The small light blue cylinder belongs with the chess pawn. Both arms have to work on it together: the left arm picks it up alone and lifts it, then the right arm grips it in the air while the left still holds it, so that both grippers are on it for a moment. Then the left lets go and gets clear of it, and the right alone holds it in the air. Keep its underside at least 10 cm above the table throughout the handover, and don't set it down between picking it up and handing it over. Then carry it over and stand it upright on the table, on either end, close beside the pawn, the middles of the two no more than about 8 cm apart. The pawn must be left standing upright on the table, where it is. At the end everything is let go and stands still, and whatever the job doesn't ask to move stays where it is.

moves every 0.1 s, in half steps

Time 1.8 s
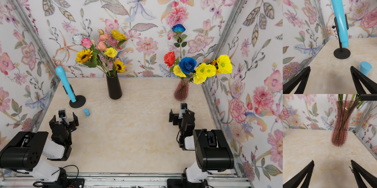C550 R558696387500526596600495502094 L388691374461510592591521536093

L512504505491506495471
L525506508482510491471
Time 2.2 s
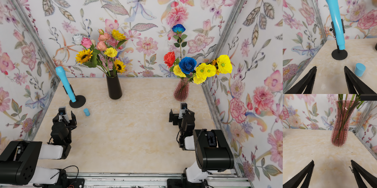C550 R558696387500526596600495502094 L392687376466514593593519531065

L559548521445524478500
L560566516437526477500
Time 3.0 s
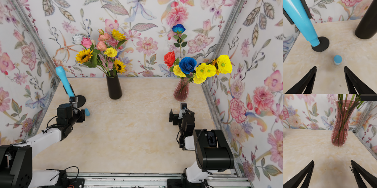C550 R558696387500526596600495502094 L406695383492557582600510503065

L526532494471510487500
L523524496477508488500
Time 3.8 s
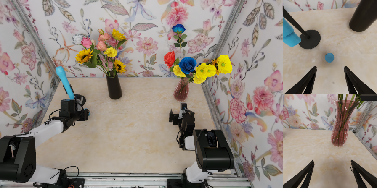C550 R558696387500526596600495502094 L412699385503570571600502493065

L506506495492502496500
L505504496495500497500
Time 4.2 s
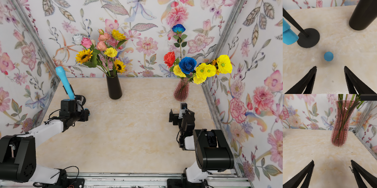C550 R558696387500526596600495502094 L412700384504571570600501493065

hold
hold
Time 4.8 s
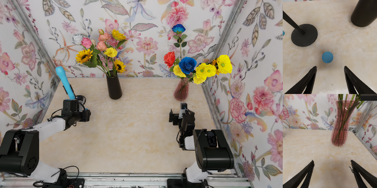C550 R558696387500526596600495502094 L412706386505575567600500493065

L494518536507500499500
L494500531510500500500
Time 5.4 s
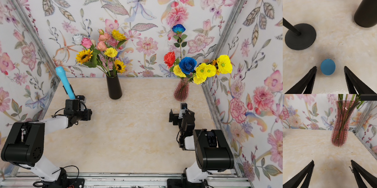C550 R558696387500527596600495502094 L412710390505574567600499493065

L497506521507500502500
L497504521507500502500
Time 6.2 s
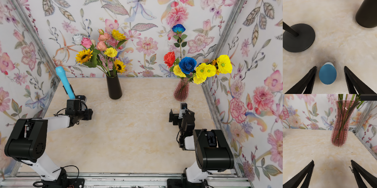C550 R558696387500527596600495502094 L412712392506573568600499493065

L495494507
L495496507
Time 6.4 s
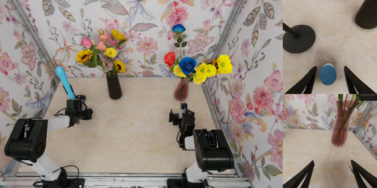C550 R558696387500527596600495502094 L412711393505572569600499493065

L495498504
hold
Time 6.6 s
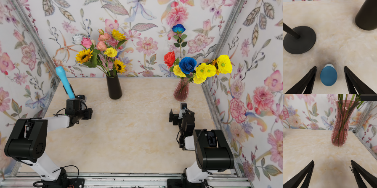C550 R558696387500527596600495502094 L412711393505572570600499493065

hold
hold
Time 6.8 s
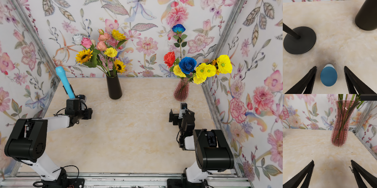C550 R558696387500527596600495502094 L412711394505571570600499493065

L499504498
L499504498
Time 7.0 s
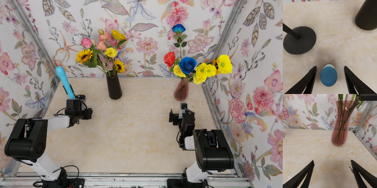C550 R558696387500527596600495502094 L412711393505572570600500493065

L499502498
hold
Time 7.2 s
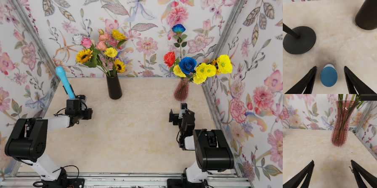C550 R558696387500527596600495502094 L412711393505572570600500493065

L500500497498500501460
L500500497497500500460
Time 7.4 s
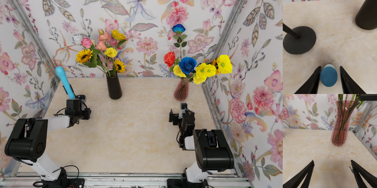C550 R558696387500527596600495502094 L412711393505572570600500493037

L500500497499500498460
L500500497499500498471
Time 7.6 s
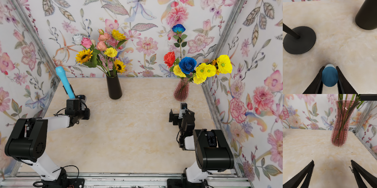C550 R558696387500527596600495502094 L412711393505572570600500493028

L500500497497500500472
L500500497498500501472
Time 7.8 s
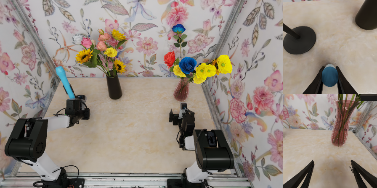C550 R558696387500527596600495502094 L412711393505572569600500493028

hold
R493486498 L502482493
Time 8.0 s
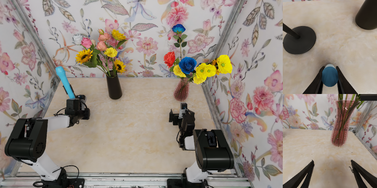C550 R558696387500527596600495502094 L412711393505572569600500493028

R485472494 L505464488
R475456489499500511500 L519442479492496491490
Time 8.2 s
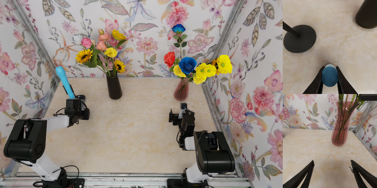C550 R557694386499527596600495502094 L412710392505574568600500493028

R464446485498498523500 L533422480490492482490
R459454482494498536471 L549418480483486470490
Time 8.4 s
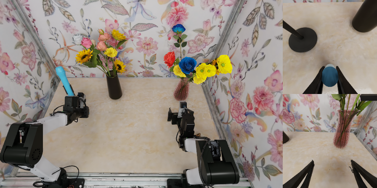C550 R554688384497525597600500504087 L414703392506574567600496495028

R455464480489498546471 L561432473474482462490
R448476475484496552485 L572452464466480456490
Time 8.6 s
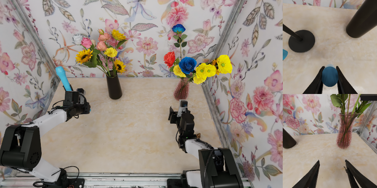C550 R550685383493525597599510505066 L418696392510576564599488499028

R444480473483496555500 L576464457462478454490
R440482472485496557500 L584470457460476452490
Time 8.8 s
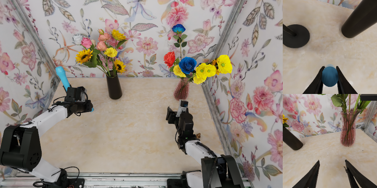C550 R546683380489527596597523505065 L423693390515580559598478505028

R439482473486494558500 L586472460460476452490
R437482474486494558500 L589476463459476451490
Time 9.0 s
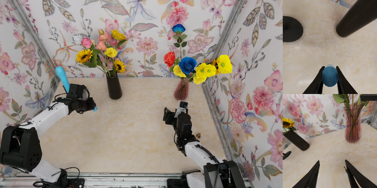C550 R541682378483528595593536506065 L430689389521581554594468511028

R437480474489496559500 L588486466458476452490
R433478472489494559500 L590492464456476450490
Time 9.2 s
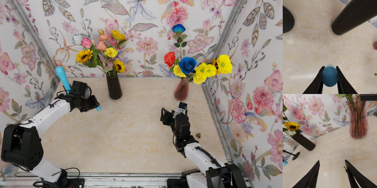C550 R536681376477528593587548507065 L436687387528583548589459519028

R436478473490496560500 L591492466458476452490
R439482473489496559500 L594488469458476452490
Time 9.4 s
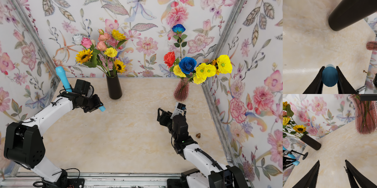C550 R530679374471526592580560508065 L443686385534584542584452527028

R440488472489498559500 L596486472459476451490
R442492470489500559500 L598488474459476451490
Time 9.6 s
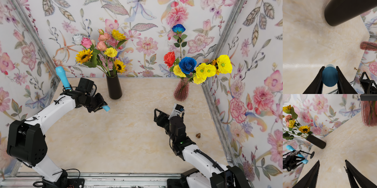C550 R524680371465526590571570507065 L449684384541583537576446536028

R443490472492500559500 L598488474459476451490
R445482478494502559500 L597488477458476452490
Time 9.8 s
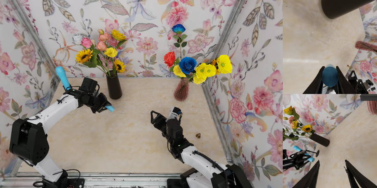C550 R519680368461524589561579506065 L456683382548581533568442544028

R445480483496502561500 L599486478460476452490
R443480485496502561500 L600484480460476452490
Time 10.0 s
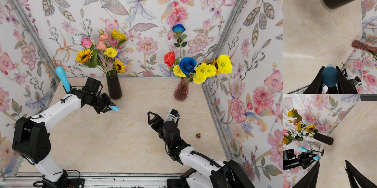C550 R514681366457521587550586504065 L463683381555579528559440553028

R443480488496502561500 L602484483462476451490
R465474495500504547500 L575486490472482463490
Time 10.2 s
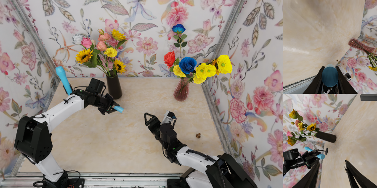C550 R508681365453519586539592501065 L469682379561575525550439561028

R469472500501506546500 L570486494475484464490
R470472501502506543500 L565488493478484467490
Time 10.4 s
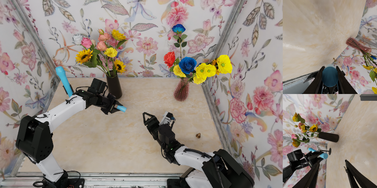C550 R506680365452515587531595501065 L473680379565572524543439566028

R463480499500502541500 L566492492478486467490
R477480501501502530500 L552502488480492475490
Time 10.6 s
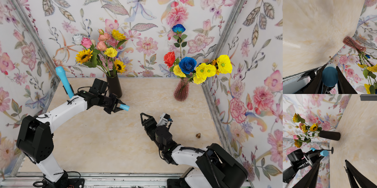C550 R502681364451513586524597499065 L478679379569568524536438569028

R485474507503504529500 L544508487479492478490
R488472510505504527500 L538510489482494481490
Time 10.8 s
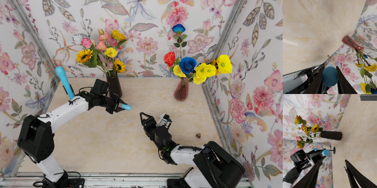C550 R502681365451511586518598498065 L480679379572566524532439572028

R483478511502502524500 L538510487483494483490
R483478511504502523500 L537510485484496484490
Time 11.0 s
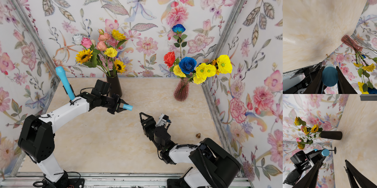C550 R501682365450510586514599497065 L482678379573564523529440574028

R482470510505500522500 L534510485484496484490
R481470511507500521500 L531510487486498486490
